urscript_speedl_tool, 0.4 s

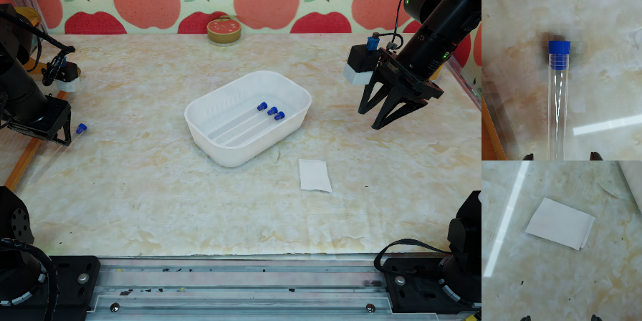R 217 359 433, -44 88 -14, -30 0 95, 38. L -341 435 458, -3 97 25, 96 10 -27, 36. Camera 483, 0 74 68, 100 0 0

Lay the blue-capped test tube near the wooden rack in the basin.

speedl(in_tool([0.000, 0.000, 0.000, 0.00, 0.00, 0.00]), a=5) # right
rq_move(153) # right
speedl(in_tool([0.020, -0.012, 0.037, -0.01, 0.01, 0.06]), a=5) # left
rq_move(158) # left
